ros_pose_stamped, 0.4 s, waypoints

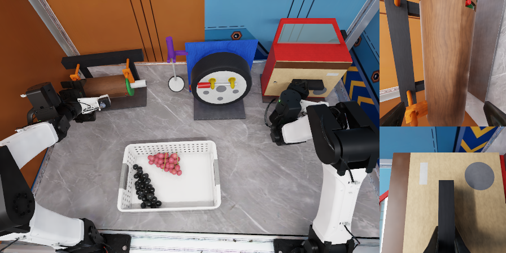R 522 -364 108, 79 -61 -2, -2 0 -100, 16. L 460 393 143, 87 -6 -48, -49 -7 -87, 98. Camera -5 -11 720, 50 7 -86, 3 -100 -6
right_pose: {position: {x: 0.5221, y: -0.3637, z: 0.1083}, orientation: {x: -0.318, y: 0.639, z: -0.631, w: 0.304}}
right_gripper: {position: 0.0164}
left_pose: {position: {x: 0.4598, y: 0.3929, z: 0.1434}, orientation: {x: -0.619, y: 0.599, z: -0.389, w: 0.326}}
left_gripper: {position: 0.0983}

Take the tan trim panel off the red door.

right_pose: {position: {x: 0.5202, y: -0.3658, z: 0.1203}, orientation: {x: -0.316, y: 0.638, z: -0.631, w: 0.306}}
right_gripper: {position: 0.0000}
left_pose: {position: {x: 0.4593, y: 0.3929, z: 0.1427}, orientation: {x: -0.620, y: 0.598, z: -0.388, w: 0.328}}
left_gripper: {position: 0.0986}
